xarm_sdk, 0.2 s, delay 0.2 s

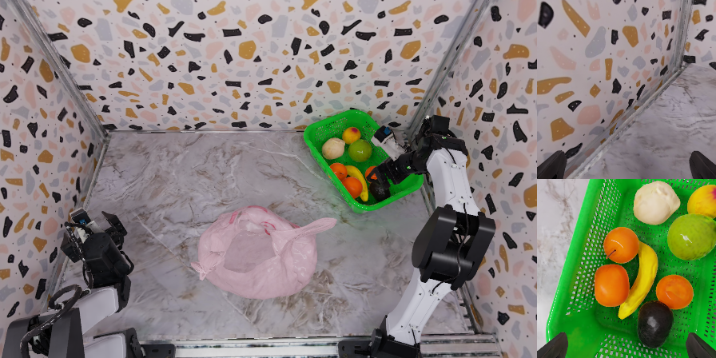R 459 -358 168, 41 36 -84, 62 -78 -3, 93. L 302 446 142, 73 66 -18, 66 -75 -9, 94. Camera -82 -14 924, 56 -2 -83, -2 -100 1
right.set_servo_cartesian([458.9, -357.8, 167.7, -178.1, -33.2, 37.6])
right.set_gripper_position(836)
left.set_servo_cartesian([302.3, 446.5, 142.3, -154.5, -78.2, 16.3])
left.set_gripper_position(850)

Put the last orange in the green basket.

right.set_servo_cartesian([444.0, -374.3, 192.8, -179.9, -29.0, 25.0])
right.set_gripper_position(845)
left.set_servo_cartesian([302.3, 446.3, 142.0, -154.6, -78.2, 16.3])
